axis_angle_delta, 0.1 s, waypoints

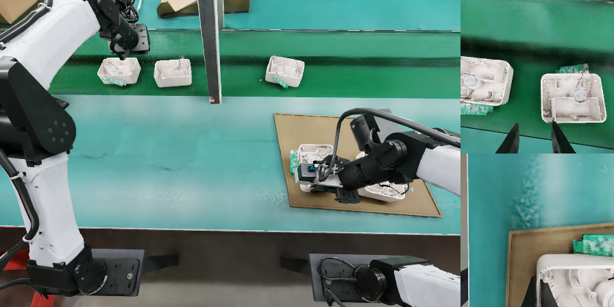R 202 -214 47, -1 43 -90, 100 0 -1, 3. L 596 280 135, 57 9 -82, 14 -99 -1, 30. Camera 56 -7 552, 43 2 -90, 2 -100 -1

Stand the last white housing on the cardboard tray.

right position: -0.5 0.1 -0.2; rotation: 0.81 -0.06 0.59 0.7; gripper: 0.0
left position: 0.0 0.0 0.0; rotation: 0.65 -0.31 -0.70 0.6; gripper: 3.0
